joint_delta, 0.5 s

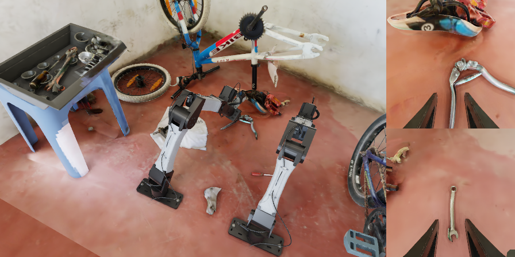R joints -5 134 101 -13 4 4, 605 -269 46, 68 -13 -72, -18 -98 1, 45. L joints -13 124 87 -9 5 7, 550 67 58, 65 -24 -72, -37 -93 -2, 45. Camera -431 -162 983, 62 30 -72, 43 -90 -1

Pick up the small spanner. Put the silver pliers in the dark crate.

L495522506511506493501
